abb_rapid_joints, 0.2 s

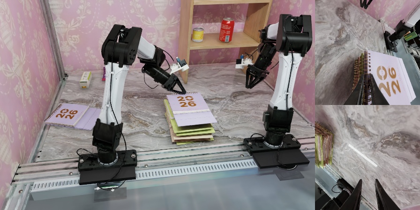R joints -16 107 81 -78 -19 -49, 293 -338 106, -10 37 -92, 48 -80 -37, 30. L joints -30 115 79 -41 56 38, 276 -17 109, -31 -77 -55, -87 0 49, 15. Camera -635 224 657, 83 -12 -55, -14 -99 0
T_ROB_R: MoveAbsJ [-15.9,106.6,81.2,-77.7,-19.1,-49.1], vmax, fine, tool0;
T_ROB_R: g_MoveTo 29.6;
T_ROB_L: MoveAbsJ [-30.5,115.0,79.0,-41.3,56.5,37.5], vmax, fine, tool0;
T_ROB_L: g_MoveTo 14.9;

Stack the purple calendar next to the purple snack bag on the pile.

T_ROB_R: g_MoveTo 29.3;
T_ROB_L: MoveAbsJ [-30.9,115.2,77.6,-38.9,54.9,37.4], vmax, fine, tool0;
T_ROB_L: g_MoveTo 0.0;
